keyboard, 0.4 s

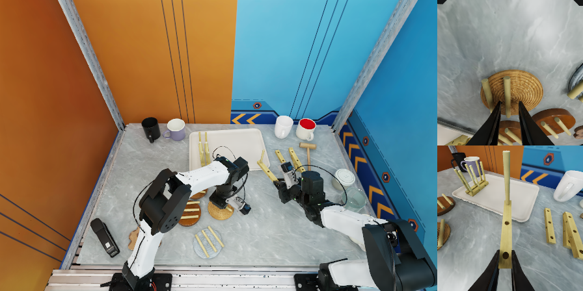R 240 785 474, -42 52 74, 87 0 49, 18. L 16 844 410, -5 100 -1, -57 -3 -82, 28. Camera 874, 0 76 65, 100 0 0

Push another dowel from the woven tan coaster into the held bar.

R> x18 L> f4
